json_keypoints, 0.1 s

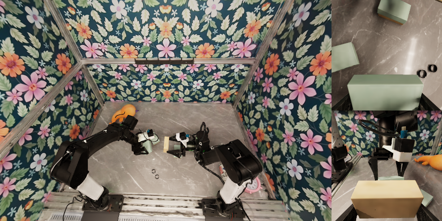R 261 -34 156, 4 100 -5, 100 -4 -2, 75. L 274 109 98, 1 -55 -84, -95 -26 16, 81. Camera -103 -46 853, 67 5 -74, 4 -100 -3
{"right": {"points": [256.7, -153.4, 161.1, 213.9, -31.7, 156.5, 308.9, -35.5, 154.6]}, "left": {"points": [273.1, 174.9, 198.8, 225.9, 96.3, 106.3, 322.7, 122.1, 90.6]}}

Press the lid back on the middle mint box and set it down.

{"right": {"points": [256.8, -153.4, 161.2, 215.2, -31.8, 156.6, 307.6, -35.4, 154.7]}, "left": {"points": [274.9, 180.4, 208.9, 225.2, 83.5, 138.2, 322.5, 94.3, 124.2]}}
